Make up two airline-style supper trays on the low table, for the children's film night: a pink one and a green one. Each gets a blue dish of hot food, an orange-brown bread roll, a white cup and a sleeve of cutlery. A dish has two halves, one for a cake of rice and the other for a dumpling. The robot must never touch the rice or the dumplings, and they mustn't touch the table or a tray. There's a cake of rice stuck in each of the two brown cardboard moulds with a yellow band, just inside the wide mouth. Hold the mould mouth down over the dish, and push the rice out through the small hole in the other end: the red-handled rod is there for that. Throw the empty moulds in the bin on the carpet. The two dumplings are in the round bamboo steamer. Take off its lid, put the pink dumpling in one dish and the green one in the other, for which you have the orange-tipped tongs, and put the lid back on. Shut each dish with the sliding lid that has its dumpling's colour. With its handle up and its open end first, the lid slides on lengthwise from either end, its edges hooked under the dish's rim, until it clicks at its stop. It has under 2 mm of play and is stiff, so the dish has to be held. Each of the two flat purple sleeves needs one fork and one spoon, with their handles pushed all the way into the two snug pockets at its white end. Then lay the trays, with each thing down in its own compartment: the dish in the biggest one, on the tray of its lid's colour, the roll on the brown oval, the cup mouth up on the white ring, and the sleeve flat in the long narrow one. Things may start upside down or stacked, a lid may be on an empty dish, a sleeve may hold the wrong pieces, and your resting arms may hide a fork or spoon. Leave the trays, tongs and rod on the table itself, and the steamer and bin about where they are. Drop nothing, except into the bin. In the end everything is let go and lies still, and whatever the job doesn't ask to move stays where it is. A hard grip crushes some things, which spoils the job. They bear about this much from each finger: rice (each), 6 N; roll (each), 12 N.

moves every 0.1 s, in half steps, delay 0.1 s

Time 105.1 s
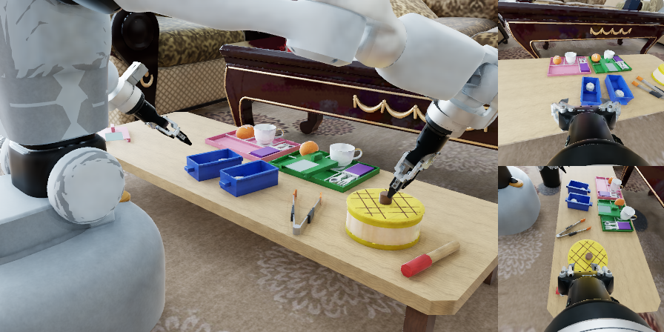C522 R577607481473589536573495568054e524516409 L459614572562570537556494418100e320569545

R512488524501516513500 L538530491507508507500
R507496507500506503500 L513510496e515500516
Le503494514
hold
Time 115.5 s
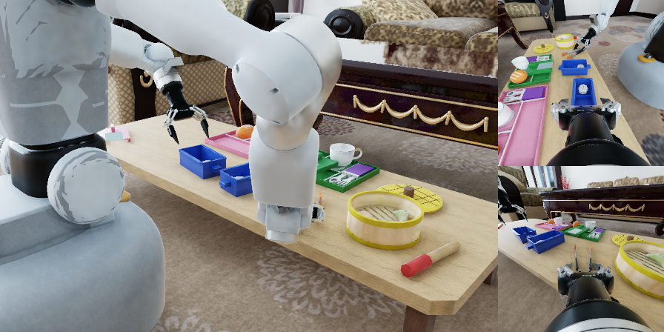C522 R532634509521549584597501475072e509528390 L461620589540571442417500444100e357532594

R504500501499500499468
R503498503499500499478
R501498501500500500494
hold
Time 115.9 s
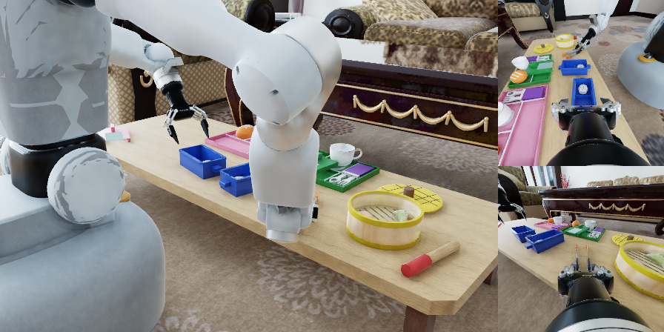C522 R532635509521550584597501475043e509528390 L461620589540571442417500444100e357532594

R504498501
hold
R503474500
R501452499
R506424500495488483500
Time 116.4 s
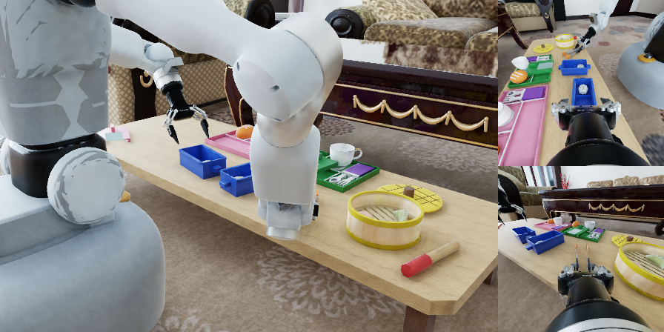C522 R533632509522550584597501475043e509525389 L461620589540571442417500444100e357532594

R506412500488478470500
R516410499484472457500
R516418499482466450500
R518430496482462450500
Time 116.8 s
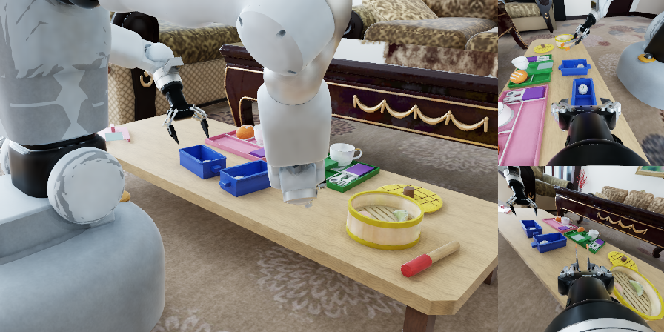C522 R535616508520553582596474493043e510512385 L461620589540571442417500444100e357532594

R521440496482462450500
R524450493482464450500
R521454493482462450500
R526458492482460450500
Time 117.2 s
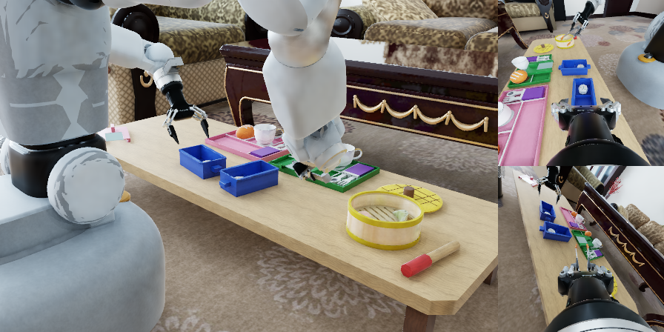C522 R539605506517558580578442525043e509501382 L461620589540571442417500444100e357532594

R527460493484462452500
R528464492484460452500
R526468492484458452500
R530468490485460453500
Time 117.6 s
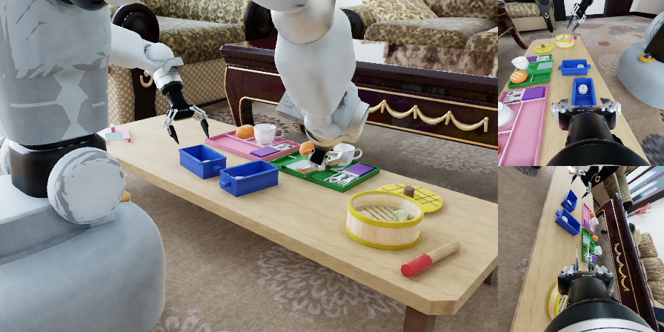C522 R544598504515562577541425552043e507496381 L461620589540571442417500444100e357532594

R530470490485460453500
R533472490485458453500
R533472488484456455500
R537474486485458456500
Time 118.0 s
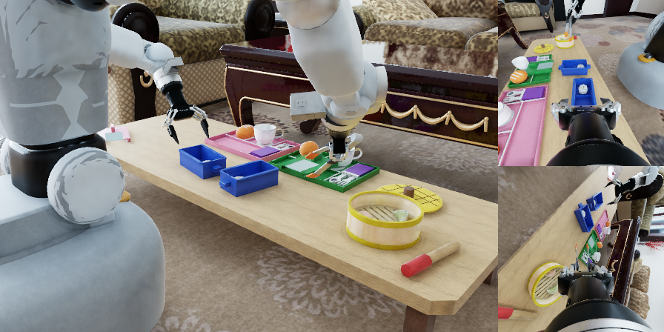C522 R549593502513566574494426567043e506493380 L461620589540571442417500444100e357532594

R538474488486456455500
R540476486488454456500
R543476486488456456500
R548478484486456457500
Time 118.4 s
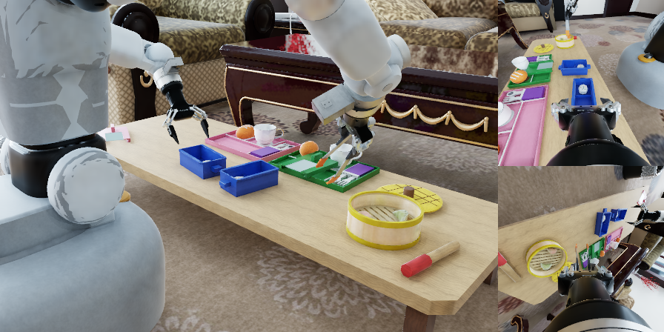C522 R556589499511570570449443564043e506493380 L461620589540571442417500444100e357532594

R547480485488454459500
R561482482489454457500
R562486478489452460500
R577490473491454462500
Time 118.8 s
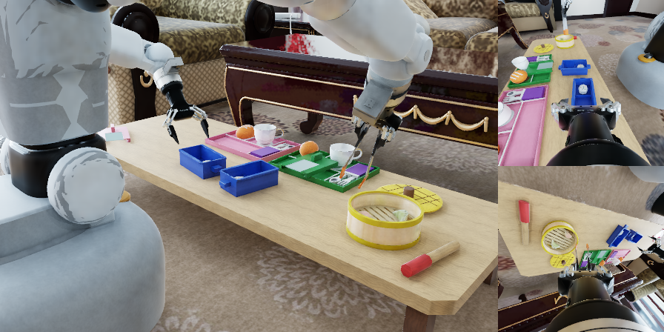C522 R566585495508574567415471543043e507496381 L461620589540571442417500444100e357532594

R589496469491456462500
R585510470492464469500
R575522474495472474500e515562524
R544516485499486487500e507544513
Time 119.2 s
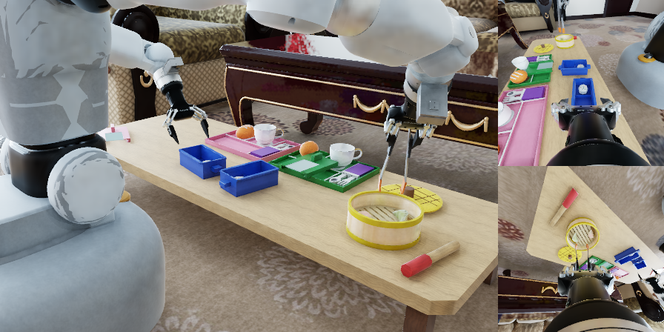C522 R581586489507577564401497514043e511504384 L461620589540571442417500444100e357532594

R514506495
hold
hold
hold
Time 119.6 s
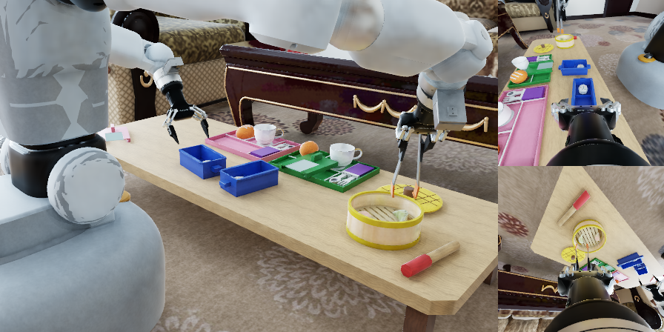C522 R585588488507577564401500511043e512509387 L461620589540571442417500444100e357532594

R503522506500490500500
R508542509501478501500
R510550504501486501500
R511544497
R504542496
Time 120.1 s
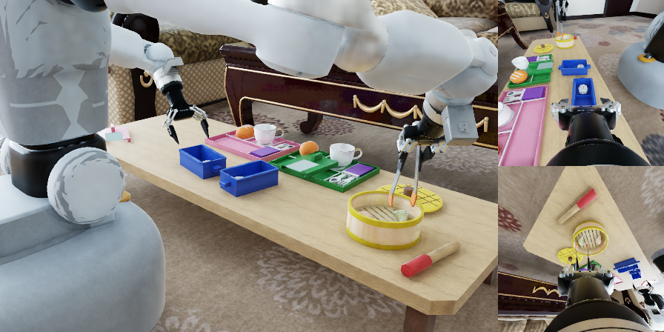C522 R586595489500576565400500501043e514516391 L461620589540571442417500444100e357532594

R497548497
R499536496
R499524496
R500510497500498500480
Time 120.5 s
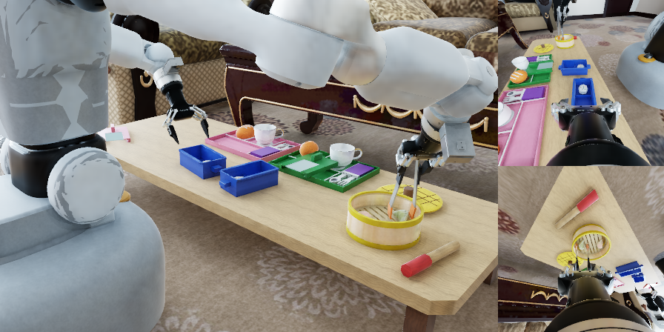C522 R586601489500576565400500501043e514519392 L461620589540571442417500444100e357532594

R499508499499498501480
R500504497499500501486
R500502500500500500492
R500502497500500500492
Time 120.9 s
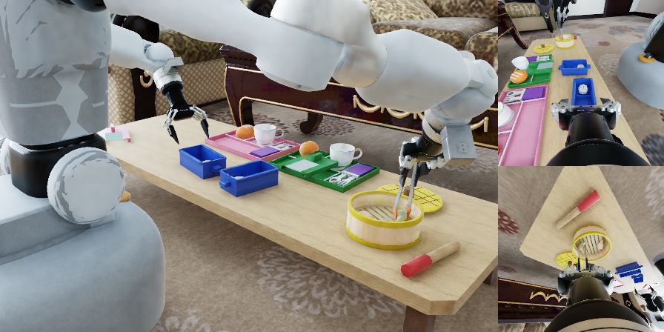C522 R586602489500576565400500500032e514520393 L461620589540571442417500444100e357532594

R500502497500500500492
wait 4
R500480500
R500460500
R500446503
R501442504
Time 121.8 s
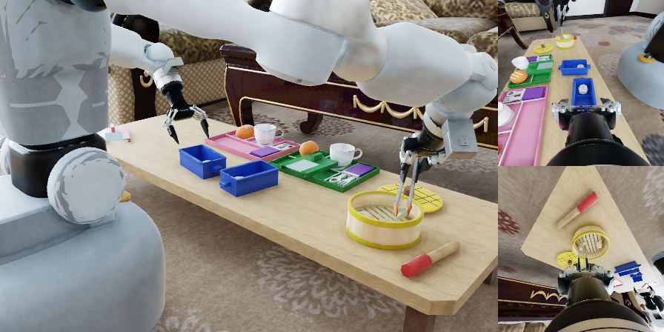C522 R586598488500577564400499500032e514518392 L461619589540571442417500444100e357532594

R501446504
R501446504
R500466506
R501486504
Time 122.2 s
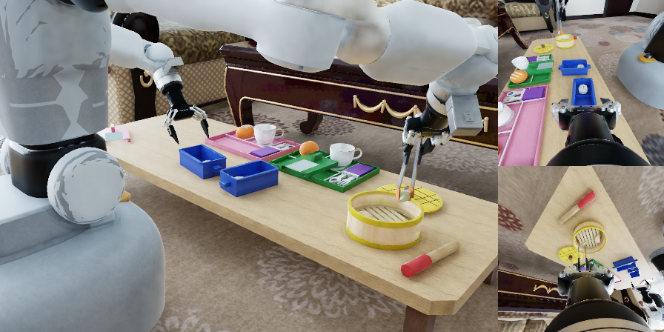C522 R586589488500576565400500500032e514514390 L461619589540571442417500444100e357532594

R499498504
hold
hold
hold
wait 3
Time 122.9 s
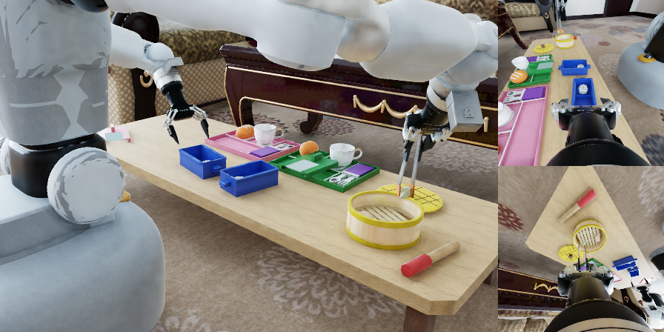C522 R586588489500576565400500500032e514514390 L461619589540571442417500444100e357532594

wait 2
R473500524499492499490
R446502547499484499490
R419502574499472499490
R406506581496464499490
R400502589497456497490
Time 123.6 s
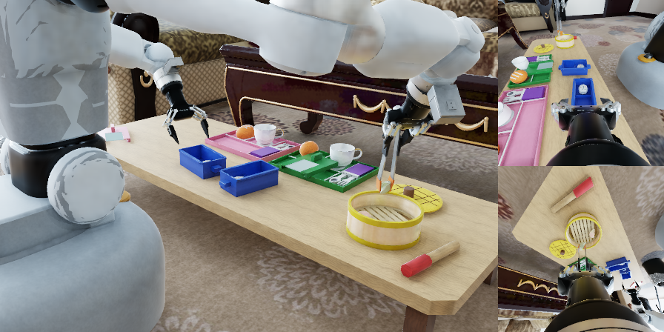C522 R574588499492578563401501486032e515516393 L461619589540571442417500444100e357532594

R403502587496450496490
R404500585496444496490
R407500585496442496490
R411502584494442494490e537504595
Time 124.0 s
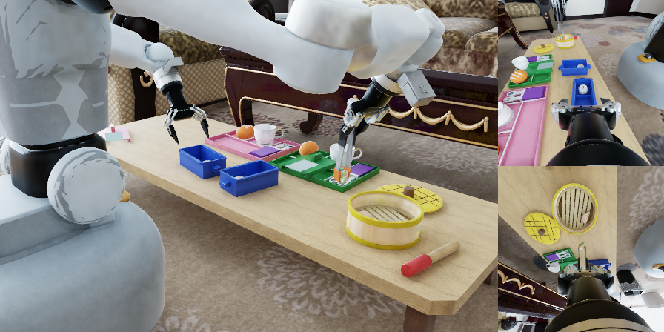C522 R554589516472580552414502450032e520523406 L461619589540571442417500444100e357532594

R414502581494440494490e538492602
R414502578494440494490
R411504581494442494490
R410504582494446494490
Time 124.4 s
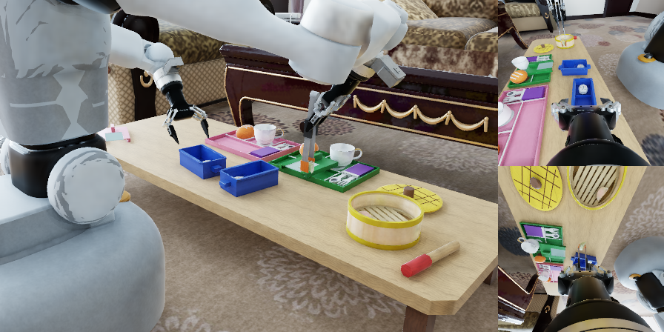C522 R535589533456584533443502418032e527524428 L461619589540571442417500444100e357532594

R410502582496450496490e513472622
R416504577496460496490e506464612
R421506571493468496490
R436506560494476497490
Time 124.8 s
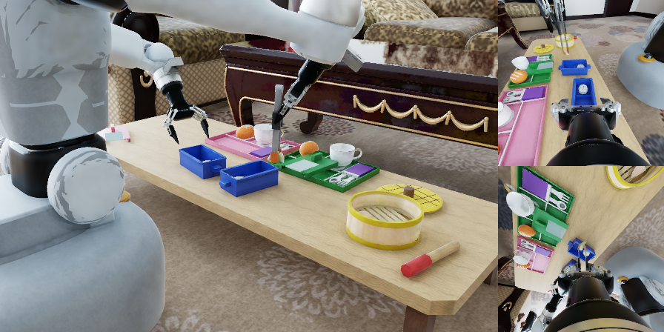C522 R516590550451586514474501404032e529521451 L461619589540571442417500444100e357532594

R446504550499482499490
R477504522499492499490e498478533
R493504504e501480510
R509504497
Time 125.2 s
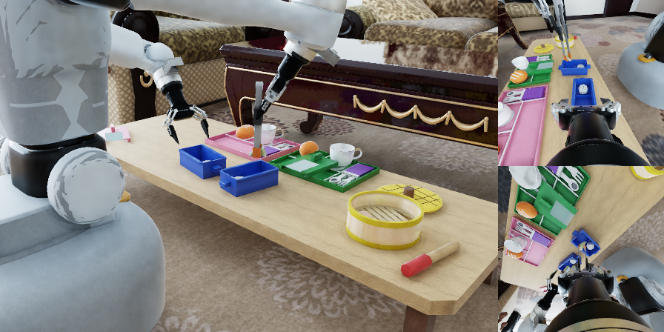C522 R506590558450586508484500401032e527518464 L461619589540571442417500444100e357532594

R504504496
R503504497
R503504497
hold
